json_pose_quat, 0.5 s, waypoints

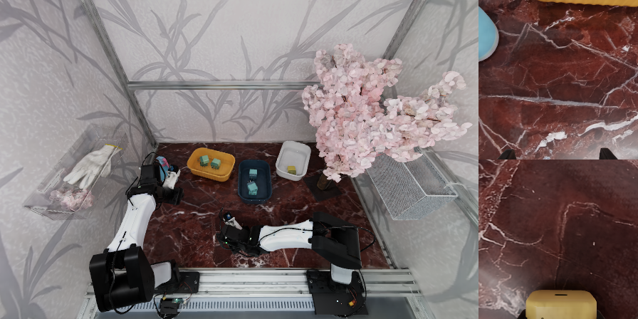R 168 72 22, 43 28 -86, 56 -83 1, 41. L 306 325 144, 49 -12 -86, -24 -97 0, 56. Camera -113 56 879, 64 0 -77, 0 -100 0
{"right": {"position": [0.168, 0.072, 0.022], "rotation": [0.075, -0.922, -0.283, -0.256], "gripper": 0.041}, "left": {"position": [0.306, 0.325, 0.144], "rotation": [0.033, 0.958, -0.115, 0.262], "gripper": 0.056}}

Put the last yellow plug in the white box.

{"right": {"position": [0.188, 0.052, 0.082], "rotation": [0.073, -0.922, -0.283, -0.255], "gripper": 0.028}, "left": {"position": [0.305, 0.324, 0.144], "rotation": [0.036, 0.957, -0.114, 0.264], "gripper": 0.055}}
